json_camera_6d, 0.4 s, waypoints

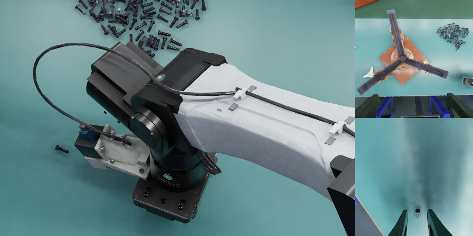R -2 92 871, -2 46 89, 36 -83 43, 28. L -318 -138 653, 9 -2 100, 99 13 -8, 92. Camera 836, 1 -46 -89
{"right": {"position": [-0.002, 0.092, 0.871], "rotation": [-0.934, -0.326, 0.148, 0.358, -0.827, 0.434], "gripper": 0.028}, "left": {"position": [-0.318, -0.138, 0.653], "rotation": [0.127, -0.992, -0.027, 0.988, 0.129, -0.083], "gripper": 0.092}}

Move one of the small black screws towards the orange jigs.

{"right": {"position": [0.003, 0.097, 0.877], "rotation": [-0.933, -0.318, 0.167, 0.359, -0.827, 0.433], "gripper": 0.028}, "left": {"position": [-0.318, -0.138, 0.653], "rotation": [0.127, -0.992, -0.027, 0.988, 0.129, -0.083], "gripper": 0.092}}
